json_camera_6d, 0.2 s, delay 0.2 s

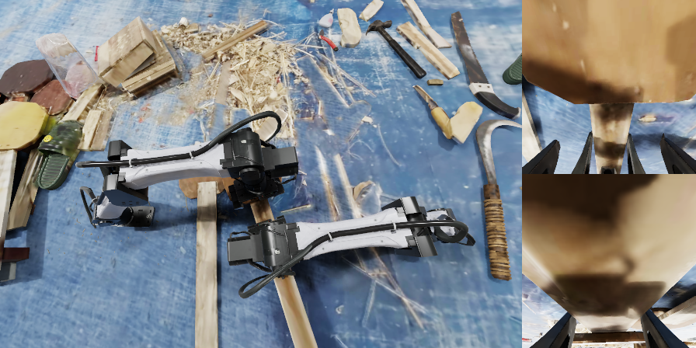R 17 156 622, -7 0 100, -95 30 -7, 58. L -8 73 601, 8 49 87, 94 -32 9, 91. Camera 712, -3 -33 -94
{"right": {"position": [0.017, 0.156, 0.622], "rotation": [0.303, 0.953, 0.019, -0.950, 0.304, -0.069], "gripper": 0.058}, "left": {"position": [-0.008, 0.073, 0.601], "rotation": [-0.318, -0.809, 0.494, 0.944, -0.317, 0.089], "gripper": 0.091}}

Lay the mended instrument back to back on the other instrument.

{"right": {"position": [0.016, 0.156, 0.620], "rotation": [0.299, 0.954, 0.024, -0.951, 0.300, -0.078], "gripper": 0.017}, "left": {"position": [-0.005, 0.081, 0.604], "rotation": [-0.303, -0.812, 0.498, 0.950, -0.299, 0.090], "gripper": 0.092}}
